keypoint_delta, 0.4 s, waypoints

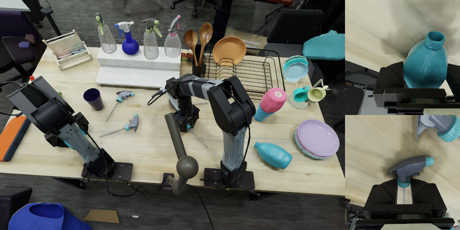R 82 833 406, 14 97 -18, 77 1 64, 28. L -421 821 347, 23 94 -25, 73 0 68, 82. Camera 849, 1 87 49, 100 -1 0

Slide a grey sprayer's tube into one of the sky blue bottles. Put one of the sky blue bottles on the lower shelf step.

R502495497525498512482498477 L505491498476497467534498523
